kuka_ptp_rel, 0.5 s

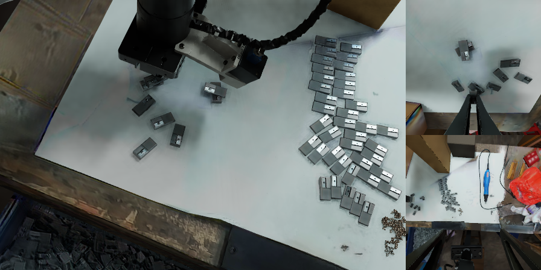R joints -12 77 98 -84 -5 -11, 274 -354 312, 46 -1 -89, -1 -100 1, 93. L joints -35 129 104 -63 1 59, 361 57 38, 1 -4 -100, -100 6 -2, 11. Camera 1 -1 699, 41 -2 -91, 29 -95 15

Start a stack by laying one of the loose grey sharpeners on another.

L: PTP_REL {A1 1.19, A2 2.91, A3 4.88, A4 -1.15, A5 0.49, A6 -10.27}
L: GRIP(0.0)
